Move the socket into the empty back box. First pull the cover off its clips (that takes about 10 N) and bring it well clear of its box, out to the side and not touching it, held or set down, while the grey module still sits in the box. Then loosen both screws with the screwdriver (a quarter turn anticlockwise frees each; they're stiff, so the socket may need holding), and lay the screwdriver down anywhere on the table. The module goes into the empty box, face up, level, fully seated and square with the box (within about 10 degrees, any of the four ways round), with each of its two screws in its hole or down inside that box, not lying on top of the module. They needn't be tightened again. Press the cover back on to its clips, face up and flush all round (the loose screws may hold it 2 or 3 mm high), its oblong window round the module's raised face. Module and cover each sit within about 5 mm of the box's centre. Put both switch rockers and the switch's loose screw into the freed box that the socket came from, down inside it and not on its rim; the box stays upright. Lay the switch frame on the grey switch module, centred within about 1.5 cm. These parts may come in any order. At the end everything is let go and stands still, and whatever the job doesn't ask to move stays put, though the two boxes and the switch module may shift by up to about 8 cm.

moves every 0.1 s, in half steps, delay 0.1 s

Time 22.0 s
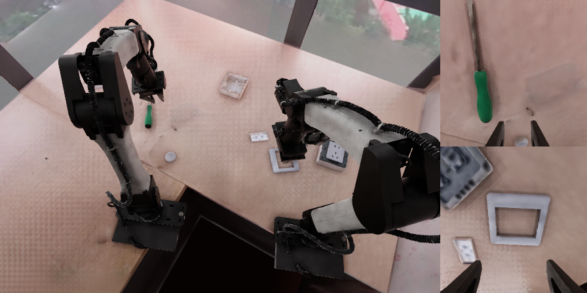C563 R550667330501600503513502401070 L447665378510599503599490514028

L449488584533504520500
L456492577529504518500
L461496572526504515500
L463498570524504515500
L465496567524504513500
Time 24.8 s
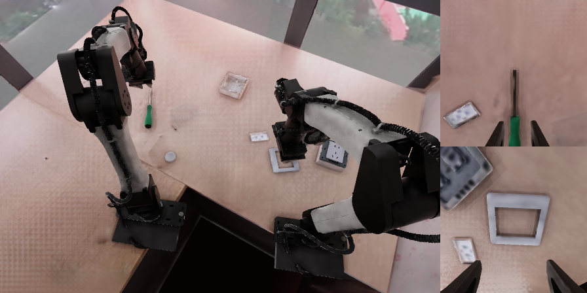C563 R550667330501600502513502401070 L435667393499598519599499511028

L505522463489496510500
L508516467491498509500
L510510472493498509500
L510508472495496509500
L508506471495496509500
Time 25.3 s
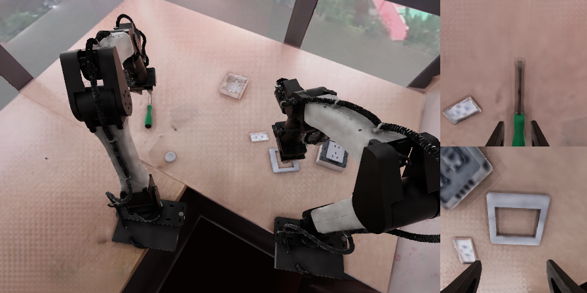C563 R550667330501600502513502401070 L435671389494599513599505510028

L508504471495496509500
L509498477499496506500
L508492483501496506500
L508490487
L509486489
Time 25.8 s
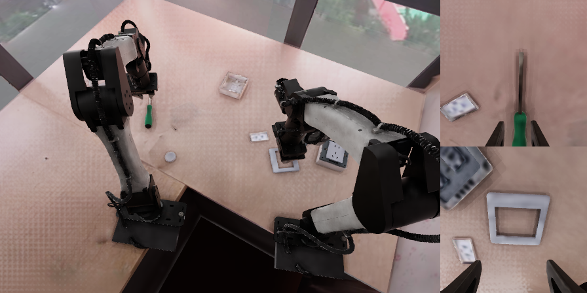C563 R550667330501600502513502401070 L435674387491599510599508511028

L509486489
L508486487
L509486489
L505488493
L501494496
